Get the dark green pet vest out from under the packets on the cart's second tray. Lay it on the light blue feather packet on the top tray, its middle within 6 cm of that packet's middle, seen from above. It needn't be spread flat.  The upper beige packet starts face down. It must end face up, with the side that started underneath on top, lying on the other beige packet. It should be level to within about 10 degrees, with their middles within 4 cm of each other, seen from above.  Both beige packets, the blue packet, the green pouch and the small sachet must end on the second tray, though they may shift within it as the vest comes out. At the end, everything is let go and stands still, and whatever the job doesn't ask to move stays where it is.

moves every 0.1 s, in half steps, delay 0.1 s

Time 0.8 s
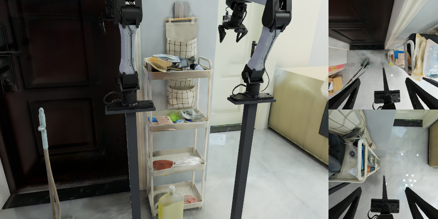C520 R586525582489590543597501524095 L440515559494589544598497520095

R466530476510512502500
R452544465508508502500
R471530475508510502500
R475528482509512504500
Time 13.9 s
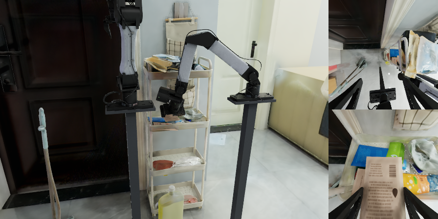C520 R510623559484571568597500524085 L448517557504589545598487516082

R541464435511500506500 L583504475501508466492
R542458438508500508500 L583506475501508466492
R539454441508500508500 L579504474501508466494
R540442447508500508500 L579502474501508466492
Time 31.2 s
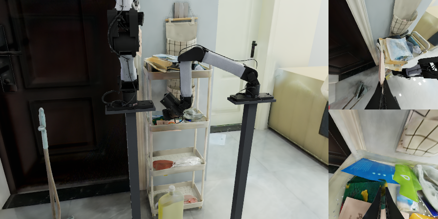C520 R504628582473543586593489534009 L469512541517563576598497481004

R464402513530506533492
R472426506518506529492
R477440503513506525492
R477446501509504524492
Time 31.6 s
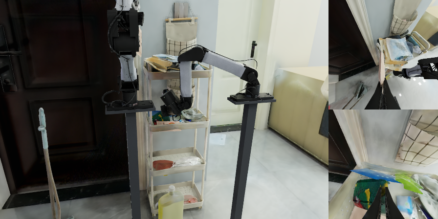C520 R502622583472534590594489533010 L469512541517563576598497481004

R477448501509504524492
R477452501507502524492
R479458502506502522492
R483464502504502517492
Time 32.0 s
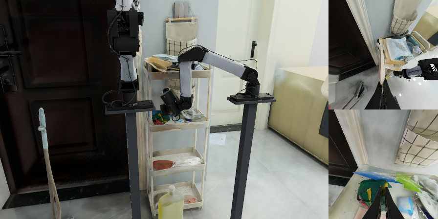C520 R501620583472530591595492532010 L469512541517563576598497481004

R487472503501502513492
R489478504500500508492
R489482502501500506492
R491486502
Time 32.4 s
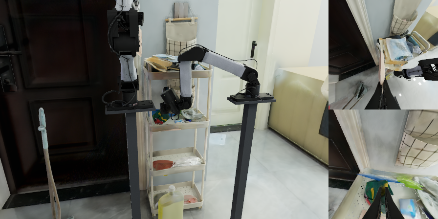C520 R500617583471527592595497531010 L469512541517563576598497481004

R496494501
hold
hold
hold
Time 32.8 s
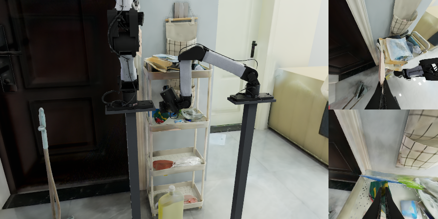C520 R499616583471527592595498531010 L469512541517563576598497481004

hold
R516498475498496500492
R531494450496494499492
R532494448496494499492
R530488439503500505492
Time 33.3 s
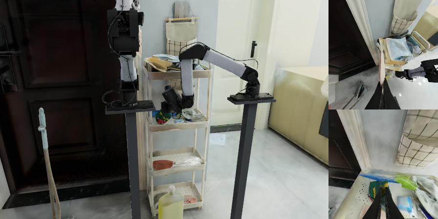C520 R502615579469529591594496533010 L469512541517563576598497481004

R532482439510506510492
R537482445512508511492
R537470443513510513492
R537460443515512518492
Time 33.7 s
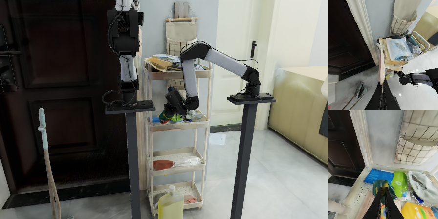C520 R506613568467524591594497534010 L469512541517563576598497481004

R538450437516512520492
R531460453515510518492
R532444446510504521492
R536424436505500526492
